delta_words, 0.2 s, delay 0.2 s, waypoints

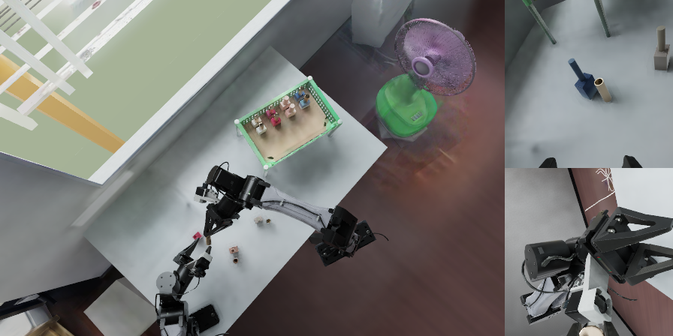R -133 1089 -7, -58 40 -71, 47 88 11, 16. L -167 1208 -51, 45 38 81, 73 36 -58, 46. Camera 1322, 0 99 17, 100 0 0

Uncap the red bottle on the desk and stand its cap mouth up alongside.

R left 8 up 6 away 10 tipnear 11 cw 3 tipright 3 close 16 L left 1 up 73 near 26 tipaway 17 ccw 11 tipleft 10 open 1
